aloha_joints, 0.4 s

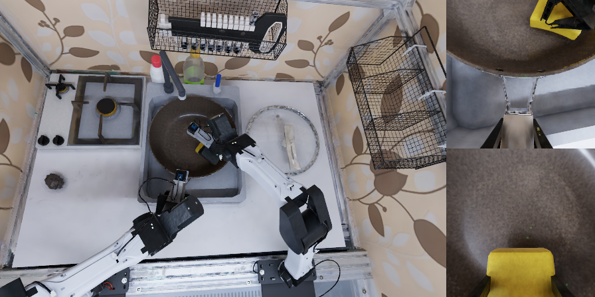R joints 29 120 90 -34 -8 -25, 421 -37 64, 30 34 -89, 82 -56 6, 52. L joints -58 87 52 -27 -26 -39, 253 52 102, 60 -12 -79, -20 -98 -1, 28. Camera 143 9 862, 32 -13 -94, -4 -99 12
[-1.004, 1.522, 0.914, -0.466, -0.456, -0.675, 0.30, 0.513, 2.103, 1.564, -0.589, -0.136, -0.430, 0.55]

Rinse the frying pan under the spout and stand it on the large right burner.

[-1.004, 1.522, 0.913, -0.466, -0.456, -0.675, 0.00, 0.489, 1.805, 1.520, -0.697, -0.049, -0.387, 0.44]
